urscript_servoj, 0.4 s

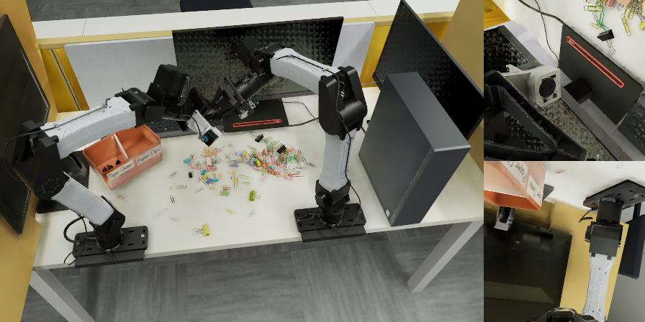R joints 30 96 85 -58 -58 101, 237 -8 245, -27 83 -49, -90 -40 -19, 31. L joints -50 72 62 -26 5 108, 235 2 248, 45 -67 -59, -10 62 -78, 32. Camera -559 16 977, 64 -8 -76, -12 -99 0
servoj([0.5232, 1.6778, 1.4770, -1.0199, -1.0161, 1.7574]) # right
rq_move(170) # right
servoj([-0.8803, 1.2646, 1.0812, -0.4538, 0.0845, 1.8817]) # left
rq_move(168) # left

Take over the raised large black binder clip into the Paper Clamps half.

servoj([0.5235, 1.6785, 1.4789, -1.0209, -1.0235, 1.7545]) # right
rq_move(200) # right
servoj([-0.8822, 1.2677, 1.0688, -0.4579, 0.0828, 1.8853]) # left
rq_move(249) # left
